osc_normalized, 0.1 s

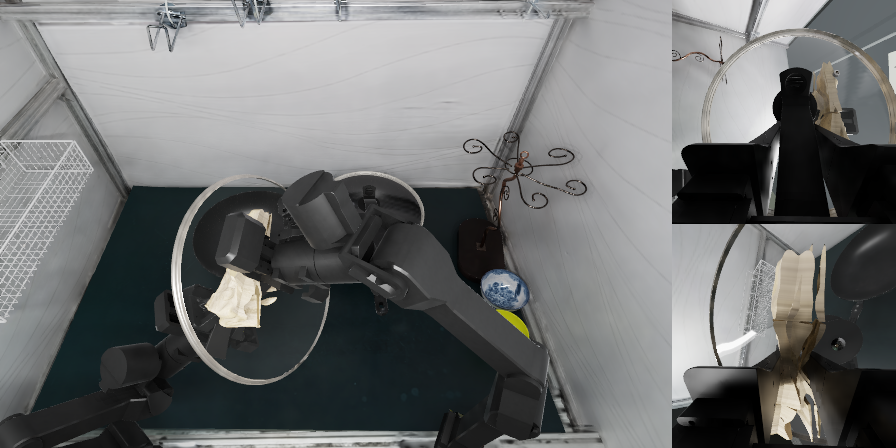R 168 55 446, 29 82 -49, 18 -55 -82, 18. L 166 69 358, 30 -77 57, -16 55 82, 26. Camera -136 -66 890, 65 -2 -76, -2 -100 0

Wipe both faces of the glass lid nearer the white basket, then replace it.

[-0.003, -0.012, -0.018, 0.000, 0.000, 0.000, 1.00, -0.003, -0.004, -0.002, 0.000, 0.000, 0.000, 1.00]
